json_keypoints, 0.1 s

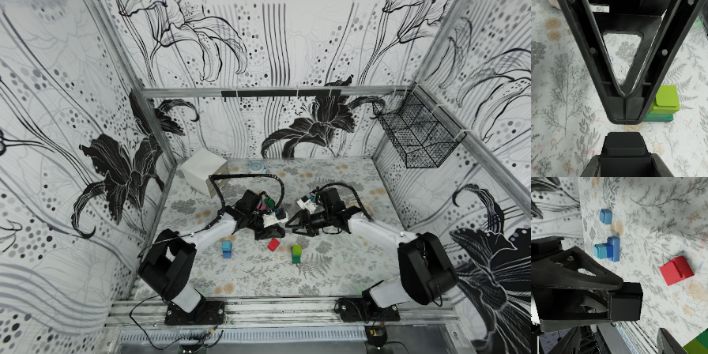R 252 -48 146, 0 86 -51, -1 -51 -86, 59. L 249 8 126, -2 -76 -65, -100 -2 6, 31. Camera -119 54 906, 64 0 -77, -2 -100 -1
{"right": {"points": [252.4, -151.5, 207.6, 252.4, -28.1, 180.4, 251.8, -68.5, 112.3]}, "left": {"points": [251.1, 98.6, 204.8, 223.4, 7.2, 127.9, 273.9, 8.2, 125.1]}}

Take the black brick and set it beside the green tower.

{"right": {"points": [252.6, -151.3, 207.5, 252.6, -27.6, 180.9, 252.1, -68.6, 111.8]}, "left": {"points": [251.5, 95.1, 212.1, 242.3, 2.3, 135.8, 262.3, 2.7, 135.5]}}
